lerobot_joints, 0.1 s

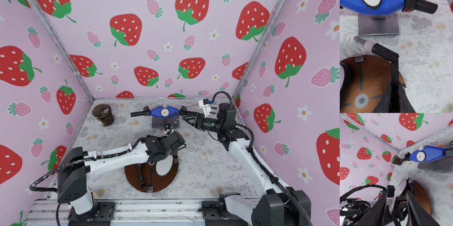R joints 5 72 53 -8 -53 38, 337 -139 279, 46 85 -27, 33 -44 -84, 40. L joints -62 107 82 -37 -25 -51, 275 -60 136, 57 -19 -80, -13 -98 14, 13. Camera -51 -57 802, 63 0 -77, -1 -100 0
{"right_j1.pos": 5.4, "right_j2.pos": 72.0, "right_j3.pos": 53.5, "right_j4.pos": -7.5, "right_j5.pos": -53.4, "right_j6.pos": 38.2, "right_grip.pos": 43, "left_j1.pos": -61.6, "left_j2.pos": 106.6, "left_j3.pos": 82.2, "left_j4.pos": -36.7, "left_j5.pos": -24.7, "left_j6.pos": -50.5, "left_grip.pos": 14}

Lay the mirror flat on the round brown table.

{"right_j1.pos": 5.1, "right_j2.pos": 70.8, "right_j3.pos": 53.0, "right_j4.pos": -8.7, "right_j5.pos": -55.4, "right_j6.pos": 37.3, "right_grip.pos": 43, "left_j1.pos": -62.2, "left_j2.pos": 112.9, "left_j3.pos": 83.2, "left_j4.pos": -42.7, "left_j5.pos": -25.0, "left_j6.pos": -54.1, "left_grip.pos": 0}
